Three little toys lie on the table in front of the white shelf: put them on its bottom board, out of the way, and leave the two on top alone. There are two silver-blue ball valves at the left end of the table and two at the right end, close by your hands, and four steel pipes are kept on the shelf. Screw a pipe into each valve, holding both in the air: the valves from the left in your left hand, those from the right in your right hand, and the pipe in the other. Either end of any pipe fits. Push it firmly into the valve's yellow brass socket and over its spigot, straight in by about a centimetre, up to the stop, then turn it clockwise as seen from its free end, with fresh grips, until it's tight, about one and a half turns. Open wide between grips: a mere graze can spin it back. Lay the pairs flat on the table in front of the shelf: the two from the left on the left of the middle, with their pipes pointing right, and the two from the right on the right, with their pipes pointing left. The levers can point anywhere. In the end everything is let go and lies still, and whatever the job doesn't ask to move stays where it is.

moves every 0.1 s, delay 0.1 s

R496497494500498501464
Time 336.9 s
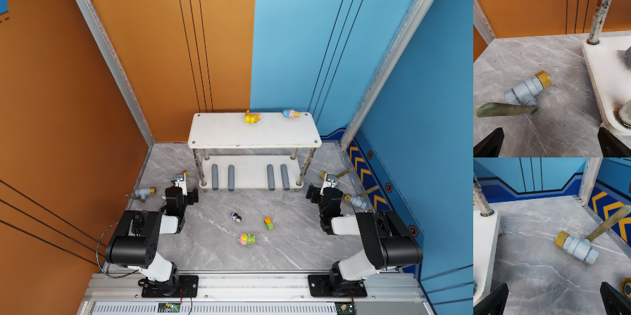C550 R596703378527534590596496473096 L434707380494541591600507503096

R493494489500497501464
R485489479499494502482
R477485473499491503500
R469488470497489503500
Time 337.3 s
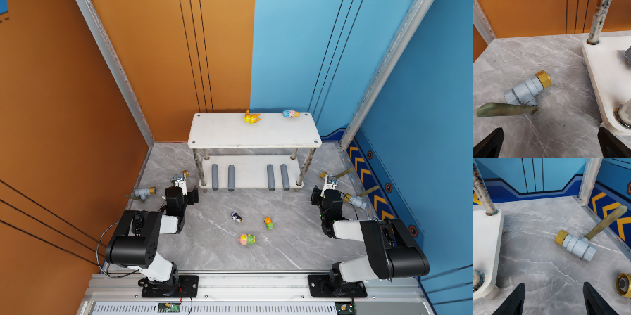C550 R594699373523533591597497476061 L434707380494541591600507503096

R466497468495489503500
R465506468493489502500
R466511468491490502500
R467511469492491501500
